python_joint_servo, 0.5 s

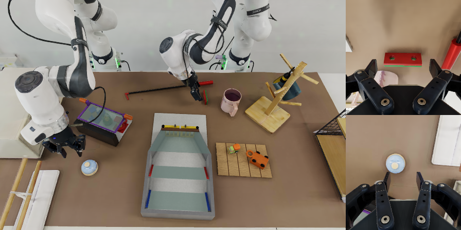R joints 6 22 -6 -93 3 126 -5, 706 -368 134, 14 1 -99, 10 -100 0, 51. L joints -69 6 15 -129 19 111 27, 334 143 47, -3 49 -87, -100 -6 0, 87. Camera 1060 -9 886, -58 1 -82, 1 100 1
right.servo_j([0.107, 0.393, -0.096, -1.626, 0.057, 2.191, -0.082])
right.gripper.move(0.051)
left.servo_j([-1.204, 0.106, 0.270, -2.252, 0.325, 1.940, 0.475])
left.gripper.move(0.087)

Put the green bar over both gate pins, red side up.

right.servo_j([0.113, 0.415, -0.102, -1.590, 0.066, 2.175, -0.086])
left.servo_j([-1.194, 0.106, 0.259, -2.256, 0.332, 1.940, 0.469])
